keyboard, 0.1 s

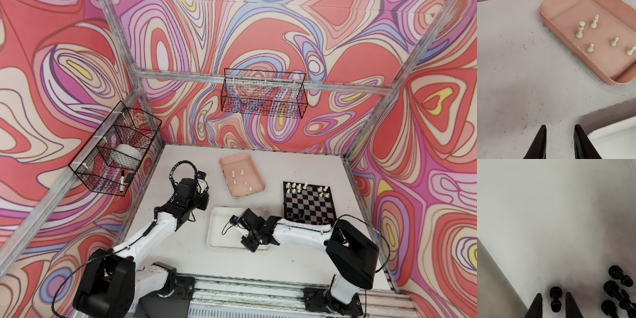R 60 856 281, -27 95 18, 57 0 82, 19. L -133 748 440, 24 66 71, 95 0 -32, 22. Camera 882, 2 76 65, 100 -3 0

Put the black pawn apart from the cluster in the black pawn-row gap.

R> x5
